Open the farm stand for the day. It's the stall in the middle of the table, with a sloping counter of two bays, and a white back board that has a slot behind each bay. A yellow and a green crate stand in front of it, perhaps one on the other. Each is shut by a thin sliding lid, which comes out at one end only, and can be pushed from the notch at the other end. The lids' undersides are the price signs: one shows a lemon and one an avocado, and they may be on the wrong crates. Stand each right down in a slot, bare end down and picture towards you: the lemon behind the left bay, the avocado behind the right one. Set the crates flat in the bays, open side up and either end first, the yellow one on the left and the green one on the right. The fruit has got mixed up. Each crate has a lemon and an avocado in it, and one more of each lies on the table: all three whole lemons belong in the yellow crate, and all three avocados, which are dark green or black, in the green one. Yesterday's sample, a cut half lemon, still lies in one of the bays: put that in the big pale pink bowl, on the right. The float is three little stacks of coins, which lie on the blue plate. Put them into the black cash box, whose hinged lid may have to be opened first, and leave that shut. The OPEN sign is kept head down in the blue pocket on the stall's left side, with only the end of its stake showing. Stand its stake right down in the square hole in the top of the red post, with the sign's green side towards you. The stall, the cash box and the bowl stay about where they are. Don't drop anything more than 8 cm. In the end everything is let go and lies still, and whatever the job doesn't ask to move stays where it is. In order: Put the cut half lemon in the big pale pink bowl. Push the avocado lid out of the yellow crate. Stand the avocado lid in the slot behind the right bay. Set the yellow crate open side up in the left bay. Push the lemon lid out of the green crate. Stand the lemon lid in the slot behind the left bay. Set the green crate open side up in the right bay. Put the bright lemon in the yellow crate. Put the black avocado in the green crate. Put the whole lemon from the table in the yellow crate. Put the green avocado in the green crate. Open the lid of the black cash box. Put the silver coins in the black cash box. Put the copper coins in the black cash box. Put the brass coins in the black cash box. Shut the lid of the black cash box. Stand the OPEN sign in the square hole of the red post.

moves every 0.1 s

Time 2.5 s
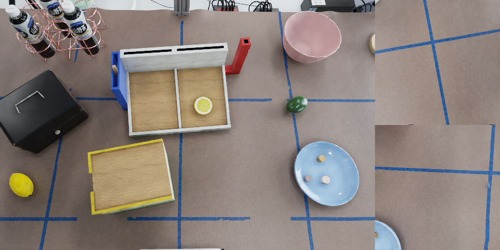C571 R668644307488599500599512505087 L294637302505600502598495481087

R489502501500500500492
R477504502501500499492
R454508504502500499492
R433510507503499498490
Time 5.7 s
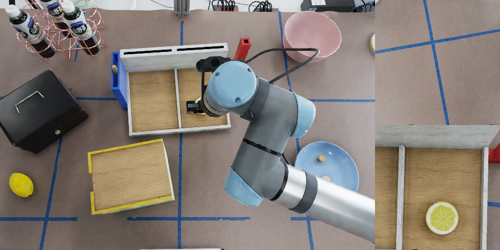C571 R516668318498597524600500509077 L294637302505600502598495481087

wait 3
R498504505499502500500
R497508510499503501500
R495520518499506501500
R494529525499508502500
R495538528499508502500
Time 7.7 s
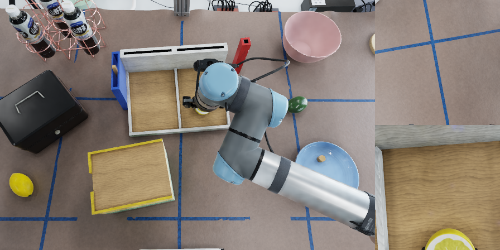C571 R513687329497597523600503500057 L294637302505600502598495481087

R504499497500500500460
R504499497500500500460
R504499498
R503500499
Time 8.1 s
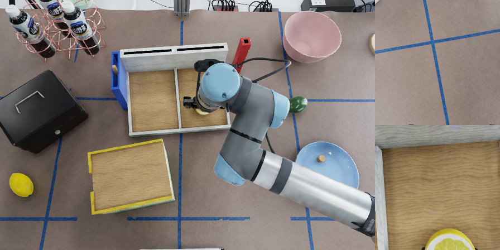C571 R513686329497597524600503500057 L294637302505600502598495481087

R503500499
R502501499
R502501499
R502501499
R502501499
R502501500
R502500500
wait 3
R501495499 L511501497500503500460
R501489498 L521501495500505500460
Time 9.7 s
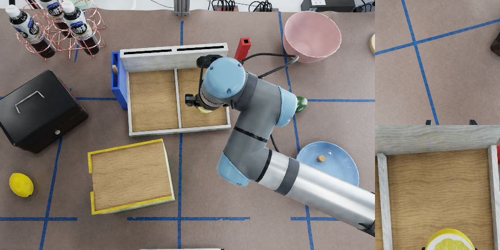C571 R515680328497597523600503500057 L305638300505600502596496472049

R548433526500500499490 L605503470500525501460
R562431536 L610503468500526502460
R576438546 L613503467500527502460
R586445553 L615503466501527502470
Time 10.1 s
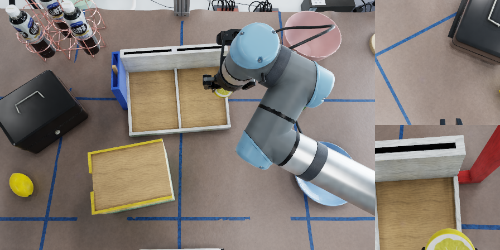C571 R529662336498597523600502500057 L334639292504600501587497451012

R594456558 L615503466501528501485
R599464561 L616503466501528501492
R602473563 L616503466500528501495
R603480565501500499490 L616503467500527501500
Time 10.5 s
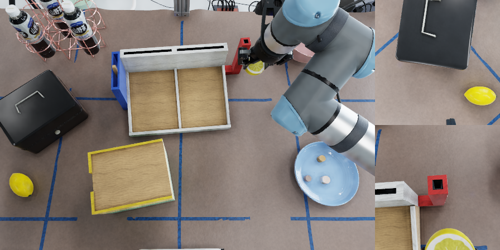C571 R552653350498597523600502500057 L361640284502600500573498432001

R605489566 L616503466500527501500
R606495566 L616503466500527501500
R606503566 L615503466500527501500
R606509566 L615503466500527501500
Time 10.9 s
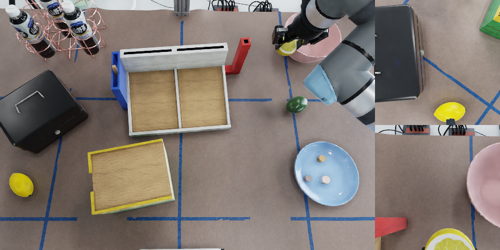C571 R576652366499597524600501500057 L389641276501600500556499417001

R602520564 L615503466500528501500
R599529562 L615504465500528501500
R585542554 L608503467501526501500
R572551548 L601502468501524500500
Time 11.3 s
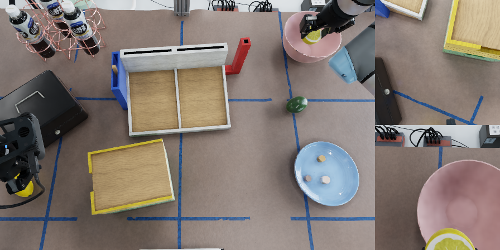C571 R598657379500597524600500500057 L413642270500600500538499408001

R550558539 L583501473501520500500
R533564532 L567500478500516500500
R519564526 L545500485500511500500
R510562521 L527500490500506500500
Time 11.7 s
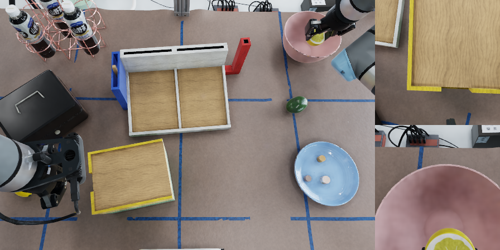C571 R610674389499597524600501500057 L433642263500600500522500403001

R503555516 L515500495500503500500
R501547512 L507500497
R499535509 L503500499
R498526506
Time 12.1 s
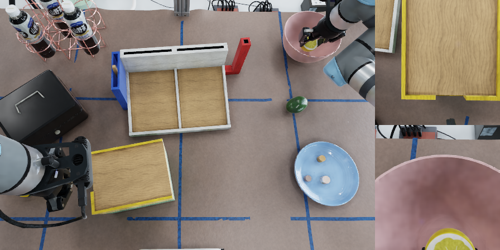C571 R611685392499597524600501500057 L436642262500600500521500402001

R498516504500500499514
R498509503500500499514
R498504502500500499514
R498502502500500500514
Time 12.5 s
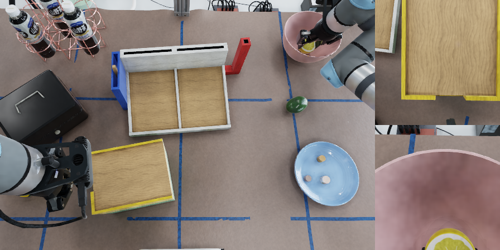C571 R611689392500597524600500500063 L436642262500600500521500402001

R497500501500500500514
R498500501
R497500501
R497500501
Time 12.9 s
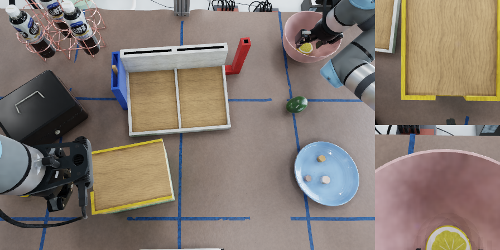C571 R611689393500597524600500500070 L436642262500600500521500402001

R497500501
R498500501
R498499501
R498499500
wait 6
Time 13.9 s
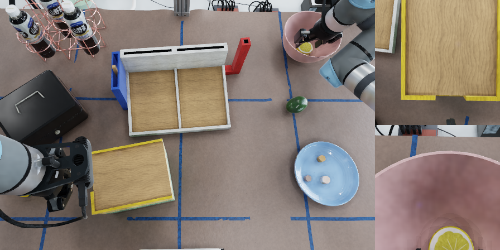C571 R610688393500597524600500500070 L436642262500600500521500402001

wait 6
R500493499
R500486498
R500471494
R500457492
R500445487496503502500
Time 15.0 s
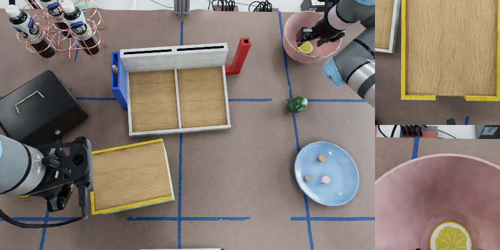C571 R610683391500597523600500500070 L436642262500600500521500402001

R499439481492506504500
R494442473482514510460
R489447466474520515460
R478454456463530522460
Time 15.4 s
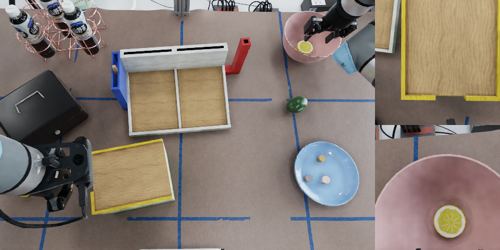C571 R609671384495599511599506490066 L436642262500600500521500402001

R466458449455537528490
R453461442449543533464
R445464436446548535479
R436465431444550536494
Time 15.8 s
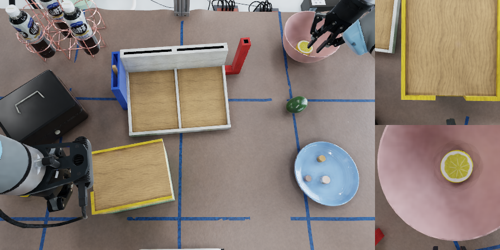C571 R601664372473594480590517459030 L436642262500600500521500402001

R431467429444552536495
R426469424443554535500
R422473419442556534500
R419477415441556531500
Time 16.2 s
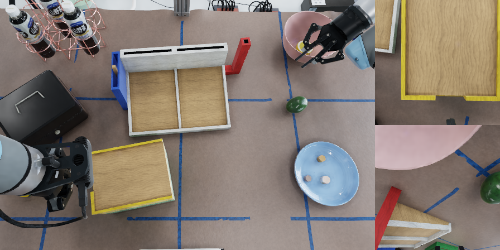C571 R584657352435565462557510419026 L436642262500600500521500402001

R418479413441556528500
R419483412440556522500
R421486411440555516500
R424489410439549510500
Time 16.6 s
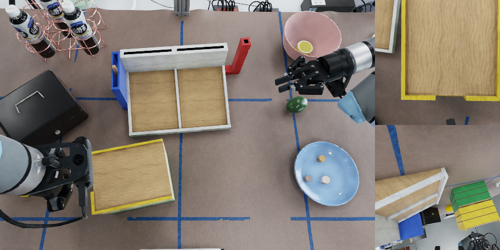C571 R564652331408530475517472406026 L436642262500600500521500402001

R426492408439544506500
R427494405442534505500
R426496403445527506500
R425497401448521509500
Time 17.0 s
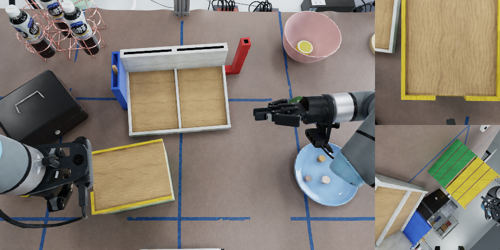C571 R543650305401516498489425434026 L436642262500600500521500402001

R423497400450517512500
R427498406451515514500
R432499411451515515500
R445500427456513514500
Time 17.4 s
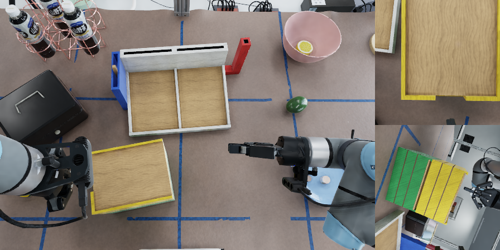C571 R526650285400507506491406467026 L436642262500600500521500402001

R457500442461511512500
R472500461473508509500
R483500476483505506500
R491500487491503503500
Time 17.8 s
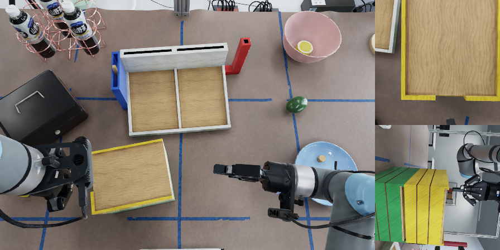C571 R516650271401501514499400497026 L436642262500600500521500402001

R496499494496501502500
R498499498
hold
hold
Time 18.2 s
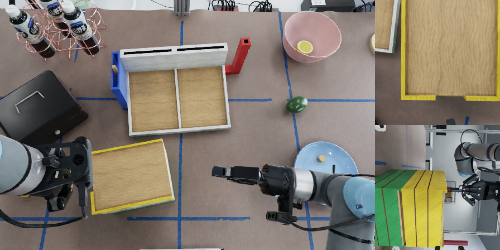C571 R516650270401500514500400500026 L436642262500600500521500402001

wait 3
R498500500 L501505499
R497500499 L501509499
R495501499 L502518499
R494501498499501500500 L502526498
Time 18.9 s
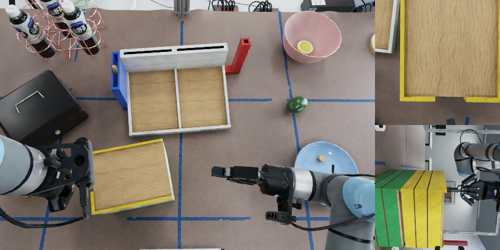C571 R515650270401500514500400500026 L436643262500600500521500402001

R495501498 L504530498
R497501499 L506533498
R498500499 L510529499
L513524500
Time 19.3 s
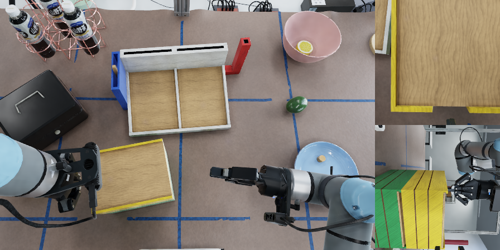C571 R515651270401500515500400500026 L437650262500600500521500402001

L520517503
L526510504
L535506507500501499500
L541503508
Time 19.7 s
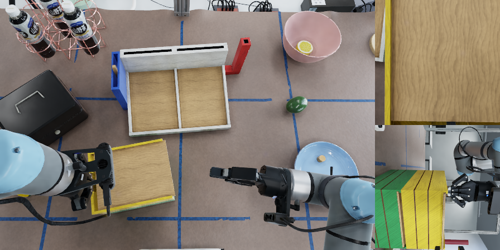C571 R514651270401500515500400501026 L443653263501600500520500402001

L548503509501501496500
L553502510502501493500
L556502511502500490500
L558502511503500487500
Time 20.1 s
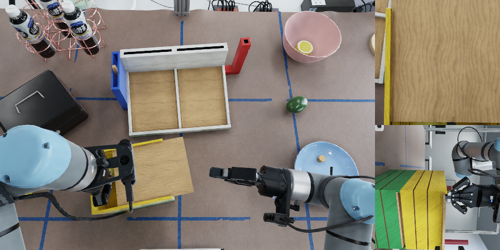C571 R514650270401500515500400501026 L455654265506600501520500402001

L556502511503500487500
L553502510502500487500
L544501508502500489500
L536501506501500491500
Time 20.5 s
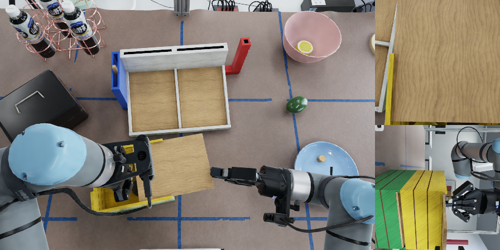C571 R514650270401500515500400501026 L466654268515599503520500402001

L525501503501500494500
L516501501500500496500
R500501500500500500474 L500501498500500500540
R500501500500500500474 L487501496499500503540
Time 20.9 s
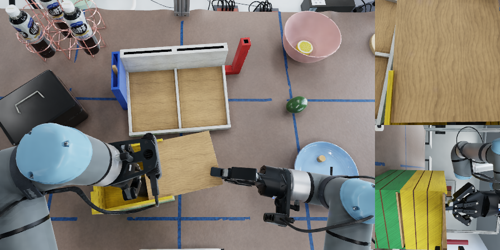C571 R514650270401500515500400501026 L471654269520598504520500402001

R500501500500500500474 L467500492498500507540
L450500489498500511540
R500500500500500500482 L438500487497500514540
R500500500500500500495 L431499486497500516532
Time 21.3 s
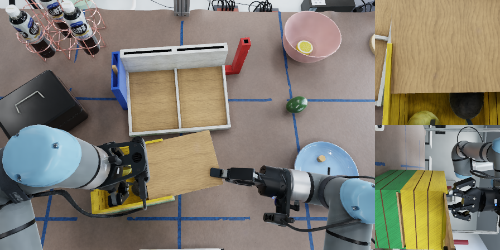C571 R514651270401500515500400501005 L461654266512599502520500402040

R506500501500500500495 L438499488497500514517
R512500503500500500495 L447498490498500512516
R525500505 L463499493499500508510
R537500508 L477499496499500505500
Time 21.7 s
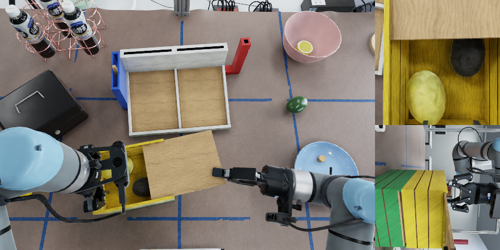C571 R517651270401500515500400501005 L448654264502600500520500402056

R545499510 L487500498
R550499511 L493500499
R545499509 L497500499
R538498508
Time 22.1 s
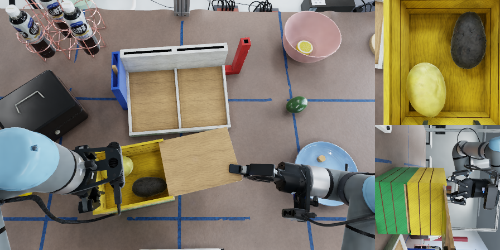C571 R527651272401500515500400501005 L446654263500600500520500402056

R527498505
R517498503
R510499502
R505499501
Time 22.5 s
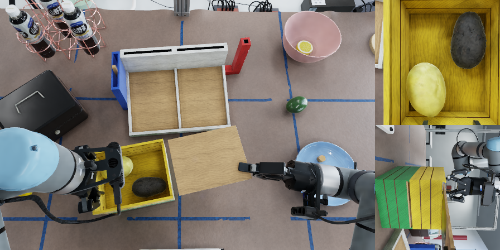C571 R532651273401500515500400501005 L446654263500600500520500402056

R503499501
R502499501
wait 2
L501490501500498500500
L503481502501495499500
L506462504501483496474
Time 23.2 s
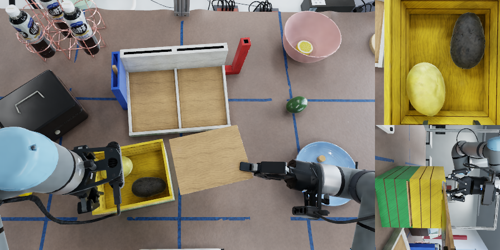C571 R533651273401500515500400501005 L446652263500600500522500402056

L508446508502472494474
R499492501497498501495 L510432510502453490474
R499485502493496502495 L510423512501439486490
R496474503483490505495 L511419514499426483484
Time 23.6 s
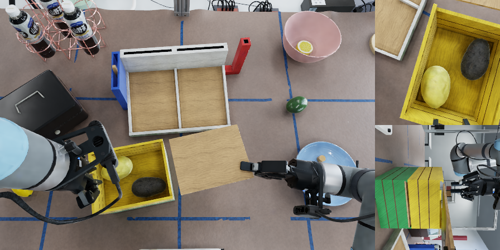C571 R533649274401500514501400503005 L448638265507600502553498415031

R493465505475486507495 L511418515497418480500
R487458507463479510495 L512420515494414478500
R483454509454474511495 L512422515491412477500
R477454513447469512495 L513425515488412475500
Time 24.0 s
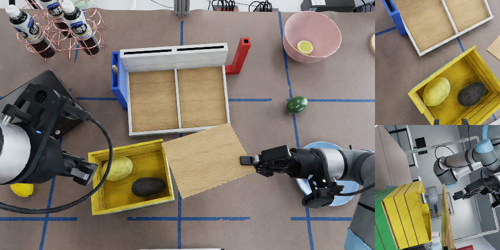C571 R530640275400493499506405531005 L451619269520598508593484467030

R471454516443466513495 L514427515485411473500
R462454520440464513495 L514430515481410471500
R454454523438463513495 L515432515478409469500
R443453527436462514495 L516436515473409468500
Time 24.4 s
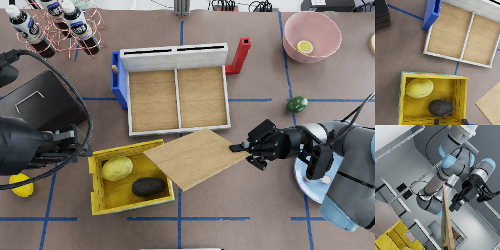C571 R522629279405476479501431573005 L454605272532594514588465533030

R434451530434461514495 L516438515469408466500
R431452531437462514495 L517442514465408464500
R430454531441463513495 L517446514461408462500
R439462525451469511495 L517451513458412462500
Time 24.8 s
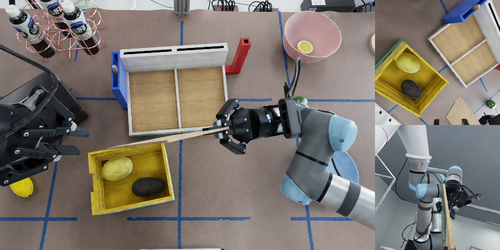C571 R507618287417452471481475595005 L457593274543588519543462582030

R449470520461475509495 L516456513457416462500
R464480514474483506495 L514464511460427466500
R477488508485490504495 L512471510463438470500
R487494504492494503495 L509479508471454477500
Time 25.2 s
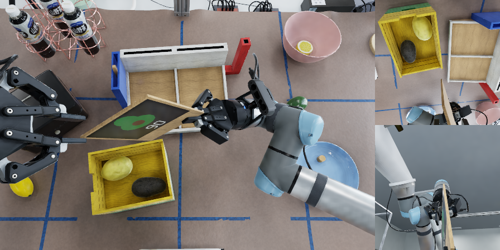C571 R497612291425440471466498594005 L460585277553582521485484598030

R493497502496497502495 L506486506480469484500
R496499500 L503492504488483491500
R497500500 L501496502494491496500
R497500499 L501498502498496498500
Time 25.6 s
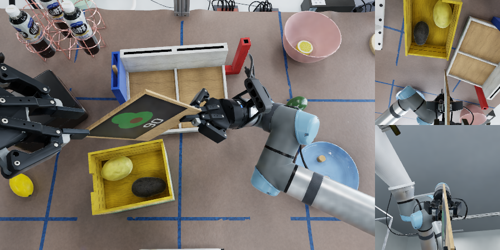C571 R496611291426439471464500593005 L461583277557579522465499594030

R497500499
R498500499
R498500499
R498500499
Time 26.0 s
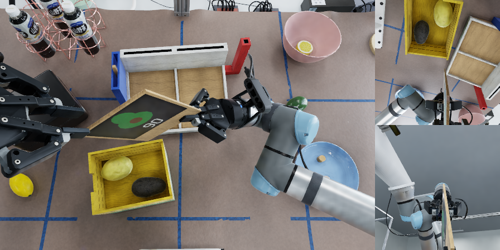C571 R496611291426439471464500593005 L461583278557579522464500593030

R498500499
R498500499 L503502501
R498500500 L505505502
L510511503
L515515505501499501500
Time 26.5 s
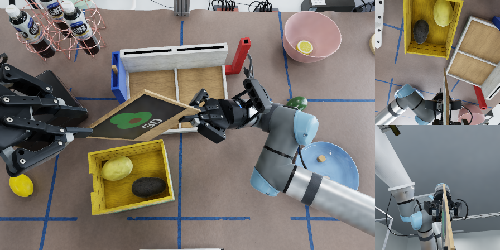C571 R496611291427438471464500593005 L462584278557579522464500593030

L518519506
L520521506
L518519505
L515517504
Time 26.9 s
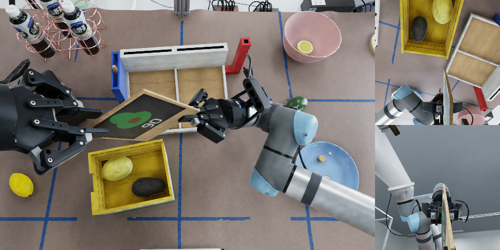C571 R496611291427438472464500593005 L467588280557579524463499593030

L510512503500500501470
L506507502500500501470
L504504501500500501470
L502502501
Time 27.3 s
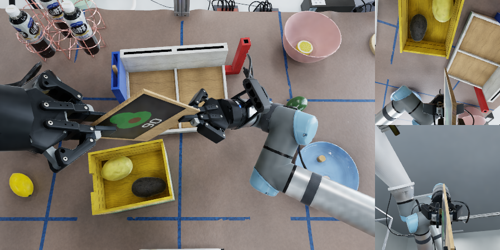C571 R496611291427438472464500593005 L468591280556579524463498593014

L501501500500500500479
L500500500500500500494
hold
hold
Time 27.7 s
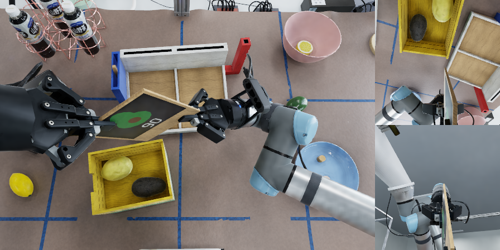C571 R496611291427438472464500593005 L469591280556579524463498593005

R500500499500500500525
R500500499500500500525
R505504501500500500525 L498497499
R510508503500500500525 L496494499
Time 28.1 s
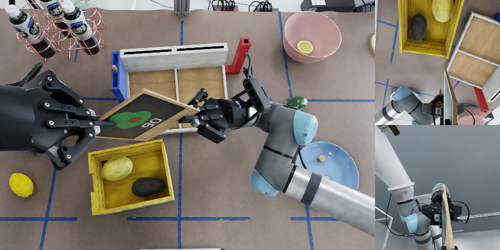C571 R496611291427438472464500593018 L469591280556579524463498593005

R519518505502501499519 L497490503500502503496
R527528508504503498500 L497487507501503506496
R531541504514509496500 L505487522501505512496
R532552499523515494500 L512489535501506516496
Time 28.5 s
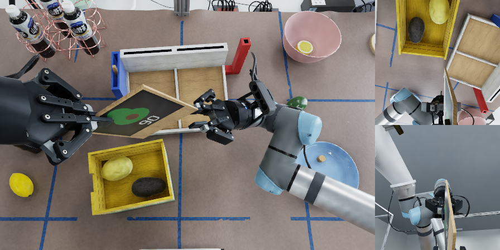C571 R501617292425440471466497594030 L468588282553582523465496594005

R529563488537523491500 L524495556500508520496
R525572480548529489500 L535499572499509522496
R521576473557533487500 L543506586498509521496
R518577468562535486500 L548511594497509520496
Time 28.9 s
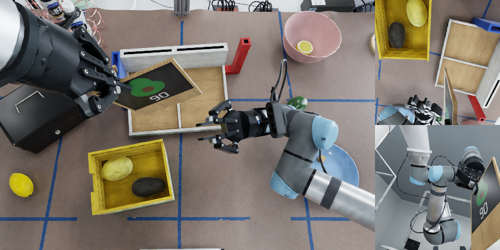C571 R507633289414458471486465593030 L476589298540590519473491596005

R516578464564535485500 L550516600496508517496
R515576463564535485500 L550519603495508516496
R515577462565536484500 L549522604494508514496
R515577462566537484500 L547524605493508513496
